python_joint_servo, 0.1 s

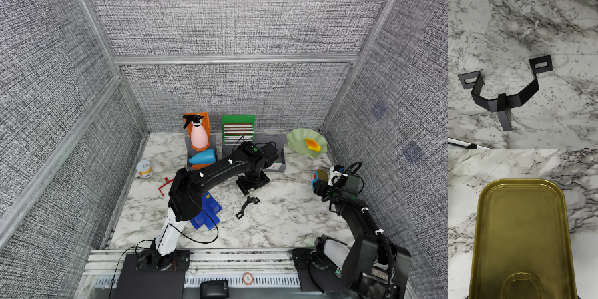R joints -24 59 25 -13 -16 5, 279 -379 96, 72 -3 -70, -27 -93 -24, 53. L joints -56 121 116 -79 4 -84, 236 -57 155, 2 -12 -99, 46 -88 12, 69. Camera -156 56 856, 66 1 -75, -1 -100 -2
right.servo_j([-0.416, 1.028, 0.442, -0.227, -0.277, 0.092])
right.gripper.move(0.053)
left.servo_j([-0.974, 2.107, 2.030, -1.375, 0.064, -1.459])
left.gripper.move(0.069)

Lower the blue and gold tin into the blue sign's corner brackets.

right.servo_j([-0.300, 0.911, 0.414, -0.267, -0.318, 0.267])
right.gripper.move(0.012)
left.servo_j([-0.938, 2.073, 2.029, -1.315, 0.111, -1.305])
left.gripper.move(0.070)
